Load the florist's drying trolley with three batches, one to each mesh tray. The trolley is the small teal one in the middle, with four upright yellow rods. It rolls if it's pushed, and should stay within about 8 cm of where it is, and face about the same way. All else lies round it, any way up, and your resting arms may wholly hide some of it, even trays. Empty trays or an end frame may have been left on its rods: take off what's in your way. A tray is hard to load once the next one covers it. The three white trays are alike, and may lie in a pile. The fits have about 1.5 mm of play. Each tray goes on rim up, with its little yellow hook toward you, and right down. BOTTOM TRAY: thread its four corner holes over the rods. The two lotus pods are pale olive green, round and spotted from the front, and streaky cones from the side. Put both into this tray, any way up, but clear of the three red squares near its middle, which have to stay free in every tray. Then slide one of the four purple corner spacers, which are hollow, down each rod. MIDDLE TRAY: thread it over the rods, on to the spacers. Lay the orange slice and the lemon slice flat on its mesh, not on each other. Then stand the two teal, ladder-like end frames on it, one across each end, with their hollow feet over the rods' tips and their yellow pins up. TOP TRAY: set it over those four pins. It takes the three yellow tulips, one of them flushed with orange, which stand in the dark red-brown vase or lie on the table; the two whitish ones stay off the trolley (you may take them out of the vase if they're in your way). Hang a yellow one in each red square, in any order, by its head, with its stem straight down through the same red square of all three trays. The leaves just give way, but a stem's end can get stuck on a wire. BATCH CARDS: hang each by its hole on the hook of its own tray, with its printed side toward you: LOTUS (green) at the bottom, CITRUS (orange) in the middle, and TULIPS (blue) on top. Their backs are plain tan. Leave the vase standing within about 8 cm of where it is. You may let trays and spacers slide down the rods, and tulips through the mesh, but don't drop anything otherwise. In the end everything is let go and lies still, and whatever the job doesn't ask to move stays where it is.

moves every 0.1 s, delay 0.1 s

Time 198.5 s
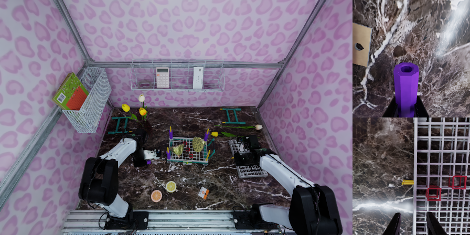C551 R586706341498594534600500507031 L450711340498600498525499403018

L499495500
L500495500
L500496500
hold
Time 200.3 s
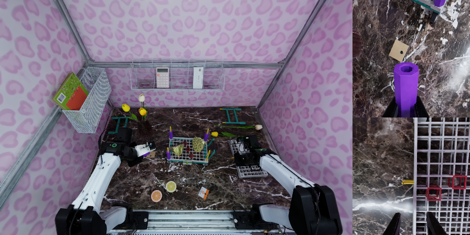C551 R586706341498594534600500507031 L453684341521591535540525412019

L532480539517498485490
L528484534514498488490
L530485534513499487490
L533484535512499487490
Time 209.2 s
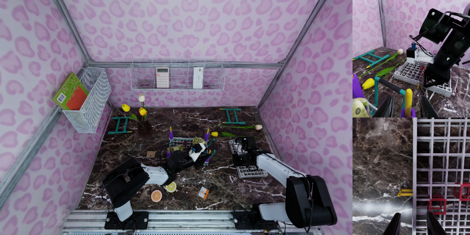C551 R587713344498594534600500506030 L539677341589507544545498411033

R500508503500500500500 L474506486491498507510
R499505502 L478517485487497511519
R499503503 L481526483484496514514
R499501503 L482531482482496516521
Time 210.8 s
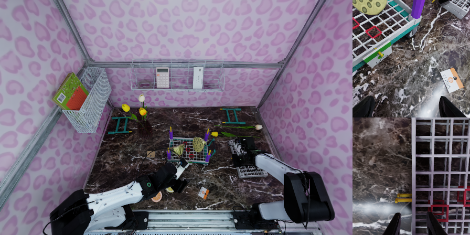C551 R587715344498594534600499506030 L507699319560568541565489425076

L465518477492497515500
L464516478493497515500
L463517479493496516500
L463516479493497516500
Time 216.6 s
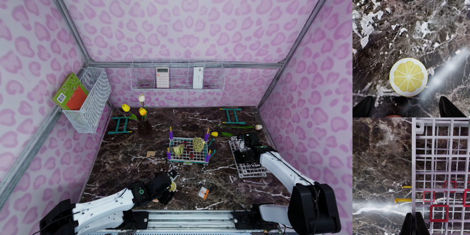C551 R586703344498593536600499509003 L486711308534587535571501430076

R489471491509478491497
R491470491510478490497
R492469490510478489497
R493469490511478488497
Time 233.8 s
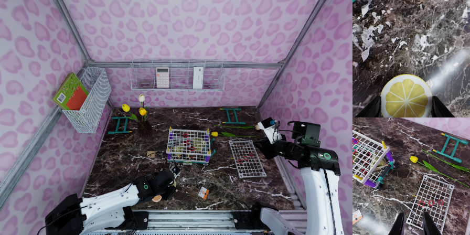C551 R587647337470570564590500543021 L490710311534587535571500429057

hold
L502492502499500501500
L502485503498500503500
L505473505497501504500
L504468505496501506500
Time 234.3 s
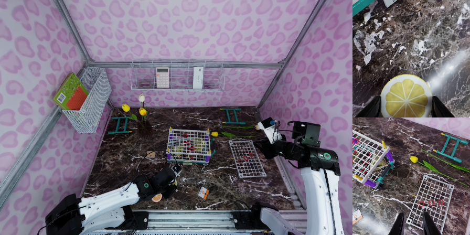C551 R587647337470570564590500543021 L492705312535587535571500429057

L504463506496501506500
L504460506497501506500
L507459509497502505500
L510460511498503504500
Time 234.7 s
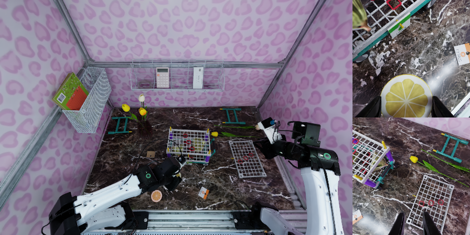C551 R587647337470570564590500543021 L497689317535587535571500429057

L515466518498503504500
L520472522498503504500
L522482525498503504500
L523489526498503504500
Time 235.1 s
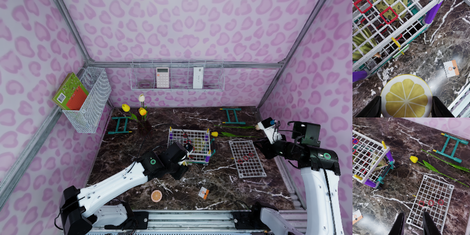C551 R587647337470570564590500543021 L505675324536586535570500428057

L517495521498503503500
L519497524498503503500
L520497526499503502500
L520498526499503502500
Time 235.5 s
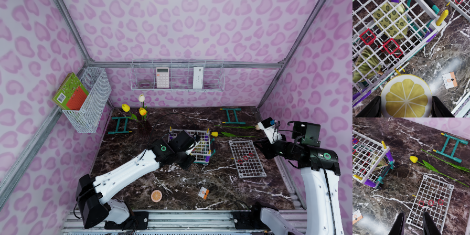C551 R587647337470570564590500543021 L513670333536587534569500427057

L520501527499503502500
L521502529499503502500
L519503527499503502500
L519507529499503502500
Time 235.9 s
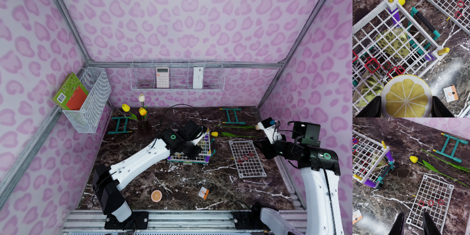C551 R587647337470570564590500543021 L521668343536587534568500426057

L519509531499503502500
L518509529499502502500
L517512530499502501500
L514514526500502501500
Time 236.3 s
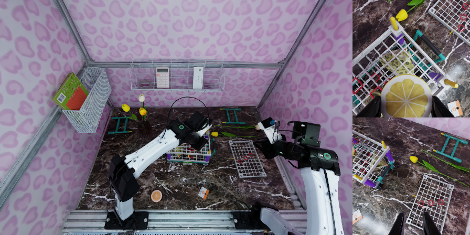C551 R587647337470570564590500543021 L528669353537586534567501426057

L513514525
L510512518
L508514513500501500500
L505517510
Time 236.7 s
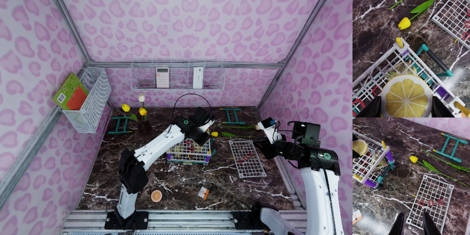C551 R587647337470570564590500543021 L532671360537586535567501426057

L504519509
L504521510
L502523506
L501524503498501502500
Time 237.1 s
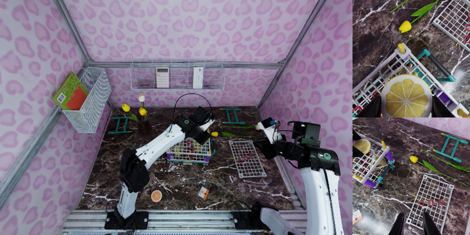C551 R587647337470570564590500543021 L533672362538585535567501426057

L499524501498501502500
L499523501498501502500
L498522501498501502500
L499517501
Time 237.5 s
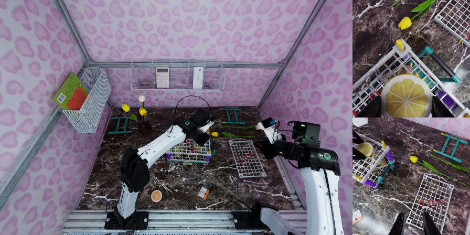C551 R587647337470570564590500543021 L532676362537586534567501426057

L499514502
L499512502
L499512501
L499513501
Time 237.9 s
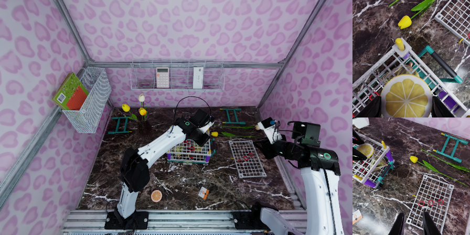C551 R587647337470570564590500543021 L532676362537586534567501426057

L499513501
L499510501
L500507501
L501505501
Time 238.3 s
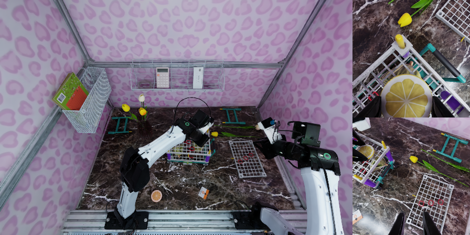C551 R587647337470570564590500543021 L532678362537587534566501425057

L501505500
L500503500
hold
hold
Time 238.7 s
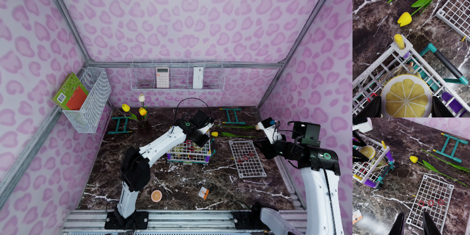C551 R587647337470570564590500543021 L532680362536587533566501425057

hold
L500501500
L500503501
L500506501
L500508502
L499508502499499501500
L499507502
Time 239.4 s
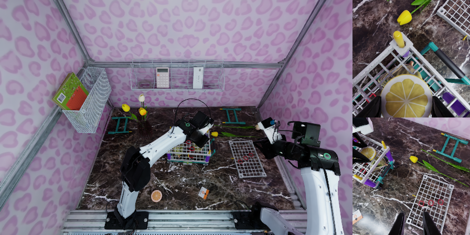C551 R587647337470570564590500543021 L532681362536587533566501425057

L500504502500500500514
L500502502500500500514
L500500501500500500510
hold
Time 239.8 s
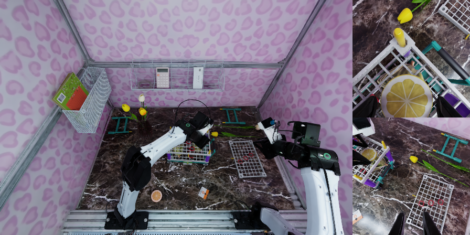C551 R587647337470570564590500543021 L532683363536588532566501425070

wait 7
R505499512500502499508 L497496498
R509499524500504499508 L495493495499500501500
R514499538500506499510 L490487490499501502500
R517494546502508499506 L485481486499502503500
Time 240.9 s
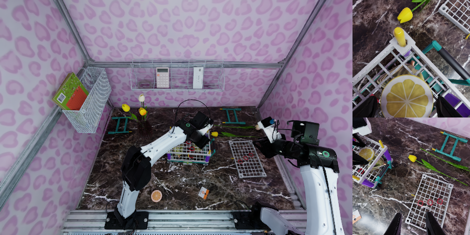C551 R588648339471572563591500541030 L532683363535588532566501425070

R516492544503507499500 L484477486499503503500
R515492543504507499500 L479470481501506504500
R514493545504507499500 L477464479503509504500
R513495543503507499500 L477461479504510503500
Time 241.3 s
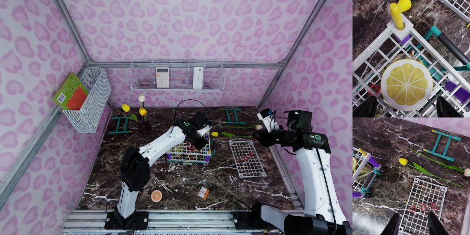C551 R593650352475574563593501535034 L528682359532591528563502423070

R512499545502507499500 L472464475505512504506
R513500546503507499500 L467472471504514506506
R512499543503506499500 L467480470503514507500
R512503545503507499500 L465483468502516508500
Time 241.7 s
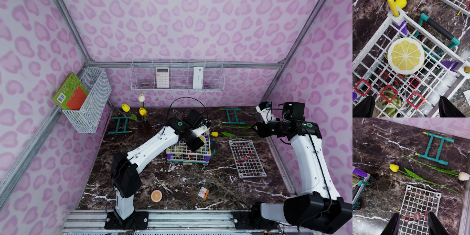C551 R597653364479575562595501530034 L521672354532590529554508416075

R511504546503507499500 L464485466502517508500
R510504543503507499500 L465488467502516508500
R511506544503507499500 L464488465502516507500
R511508545504507499500 L464489464502517507500
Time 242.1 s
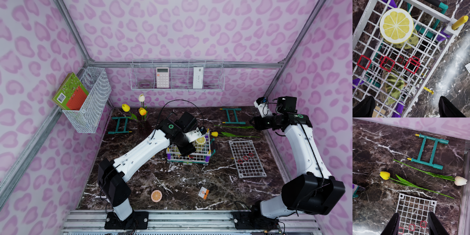C551 R600658375483577562597501525034 L512669346529592526540513409075

R509507543504507499500 L466491466501516507500
R509510544504507499500 L466492465501517507500
R509512545503507499500 L465495464501518507500
R509510542504507499500 L466498465500517507500
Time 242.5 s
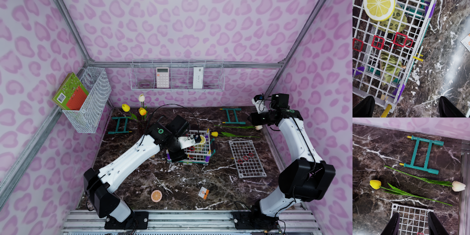C551 R603664385487578562598501520034 L503667337526594523524517404075

R508514542504507499500 L468500467501518505500
R508516542503507499500 L471503469501519504500
R507514541504506499500 L474506471500518504500
R507517542504507500500 L476512474499518503500
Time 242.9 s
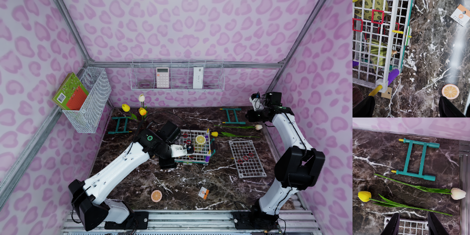C551 R605672396491578561599500514034 L494667329525595520507519402075

R507520540504507500500 L477519477498519503500
R506518538504507499500 L479522480497518503500
R505521539504507499500 L481525481497518501500
R505523539504507499500 L482527481496519500500
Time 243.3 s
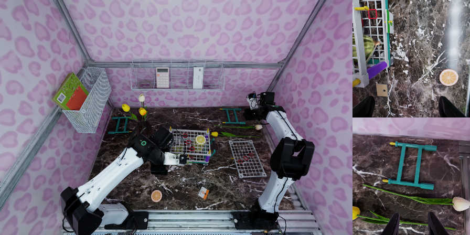C551 R607681405494579561600500509034 L487674324523596513490516402075

R505521537504507499500 L483527482496518499500
R505524536504507499500 L484526480496518498500
R505527535504507499500 L484528478496519496500
R504524533504506499500 L485526478496517496500
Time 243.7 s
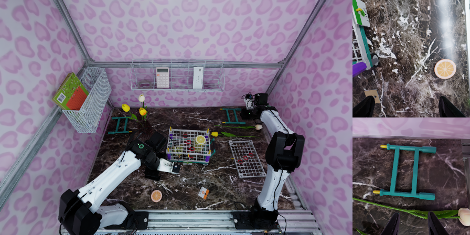C551 R608690413497579561600500504034 L480685319522597504475509404075

R502527532503506499500 L486526476496517495500
R502528530503506500500 L487526475496518494500
R501525528503505500500 L488525475496516494500
R500524525503504500500 L489524474496514494500
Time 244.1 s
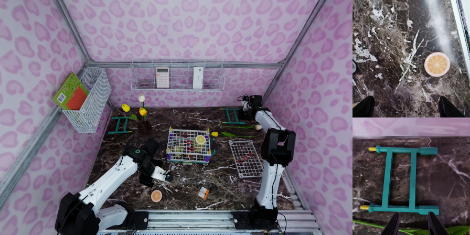C551 R608700420500580560600500500034 L475695314524597496462505408075

R500520522503503499500 L492523475497511493500
R500516521503502499500 L492521476497509494500
R499509517503502499500 L496513483498506495500
R500507516503502500500 L499511486498504495500
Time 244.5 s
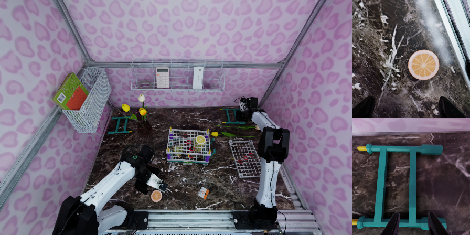C551 R608708423501580560600499499034 L471703308526596490454503411075

R500506514503502500500 L501511487498503496500
R500506514503502500500 L500512485497502497500
R499507512 L500510486497501497500
R499506511 L500507488497500497500
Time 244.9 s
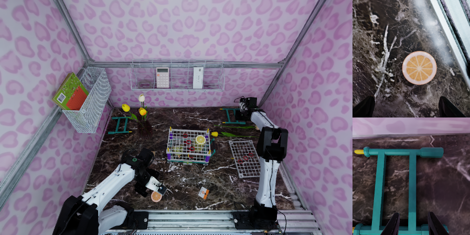C551 R609709425502580560600500498034 L470707306527595488451503413075

R499504511 L500506487497500498500
R499503510 L501505486496501499500
R499502510 L501506484496501499500
R499502509 L501506483495501499500
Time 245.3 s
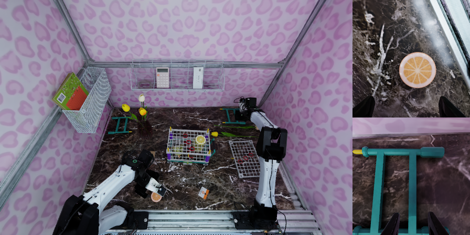C551 R609710425502580560600500498034 L470709305528595488451503413075

R499503509 L500505484495501499500
R499503507 L501503487496500499500
R500502504 L501501488496500499500
R501500502 L501501488496500499500
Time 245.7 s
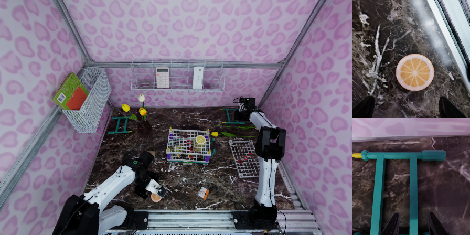C551 R608711427502579561600500497034 L470710304528595487450503413075

R501498502 L500501488496500499500
R501498501 L500501488496500499500
L500500489496500499500
L500499492
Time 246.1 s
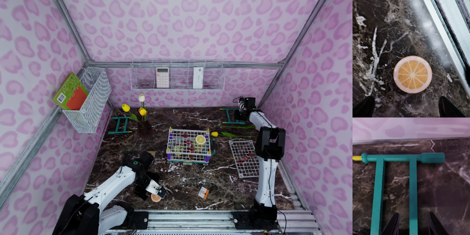C551 R608710428503578562600499496034 L470710303528595486450502413075

L500499494
L499500496
L499500498
hold
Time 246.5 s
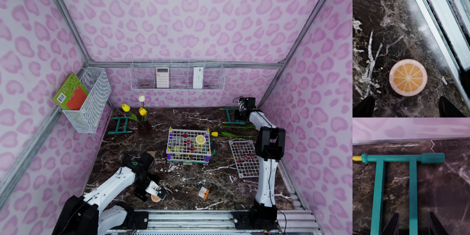C551 R608710428503578562600499496034 L470710301529594484450500413075

hold
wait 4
L503504502501499500500
L505508503502499500500
L508513503503498500500
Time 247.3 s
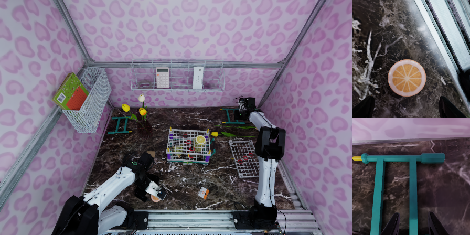C551 R608710428503578562600499496034 L470710301529594483451500413075

L509516504503499499500
L508513506503499499500
L506511506503499499500
L505510504
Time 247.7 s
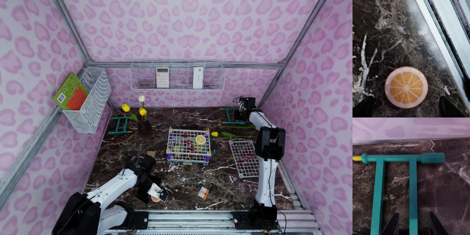C551 R608710428503578562600499496034 L472714300529594484451500413075

L504511501502500500500
L503511501
L503510502501501500500
L502508503
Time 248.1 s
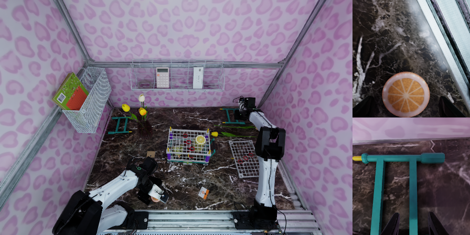C551 R608710428503578562600499496034 L473717299529594484451500413075

L501507502501501501500
L501506502
L500505501
L500505502
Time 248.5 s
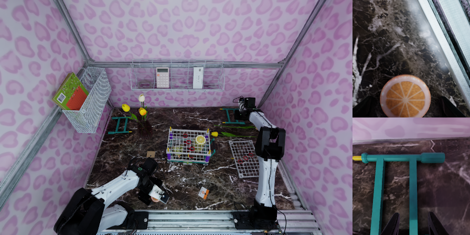C551 R608710428503578562600499496034 L473719299529594484451500413075

L500503503
L500503503
L500503503
L500503503
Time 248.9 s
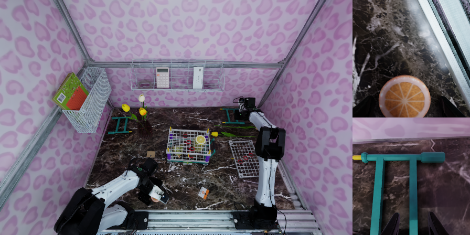C551 R608711428503579562600499496034 L473719299529594484451500413075

L500502502
L499502501
hold
hold
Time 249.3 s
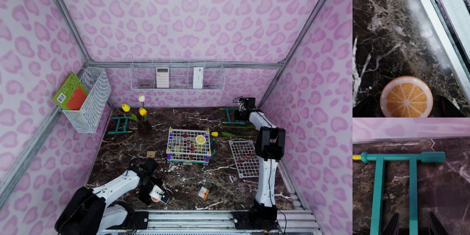C551 R608711428503579562600499496034 L473719299529594484450501413075

hold
hold
L499500501500500500475
L499500501500500500475
L500500501500500500486
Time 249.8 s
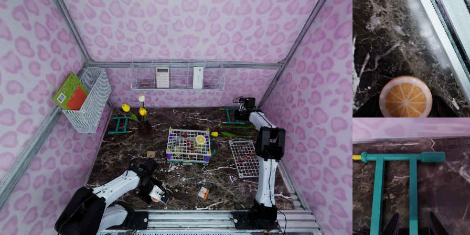C551 R608711428503579562600499496034 L473720299529595484450500413061

L500500501500500500494
L500500501500500500494
L500500501500500500494
L499495498499500501504
L497491495497500502500
L497483494497500502500
L498474494497500501500
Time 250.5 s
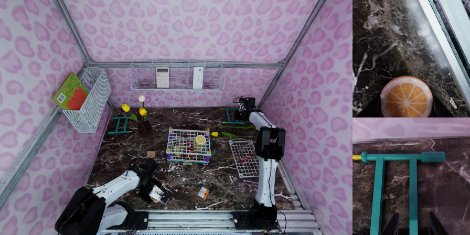C551 R608711428503579562600499496034 L472719299527595483450498413057

L501470500501500499500
L503470504503500498500
L502479502
L501487500
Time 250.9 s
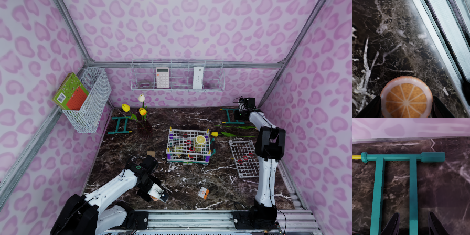C551 R608711428503579562600499496034 L473712300528595485450501413057

L500492498
L501493499
L502493500
L502493501
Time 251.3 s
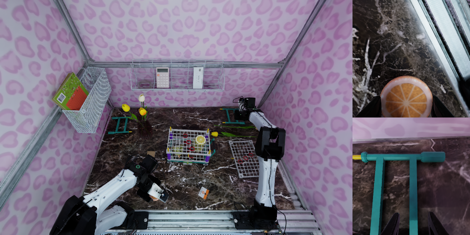C551 R608711428503579562600499496034 L473711299528595484450500413057

L502494501
L501496500
L501498500
hold
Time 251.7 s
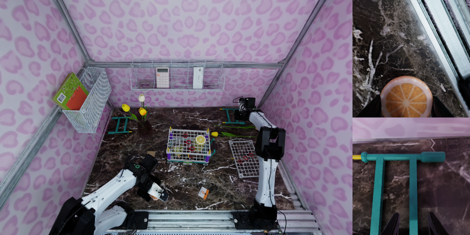C551 R608711428503579562600499496034 L473710299528595485450501413057

hold
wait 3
L506493507500497500500
L511486514500495501500
L520477523501492501500
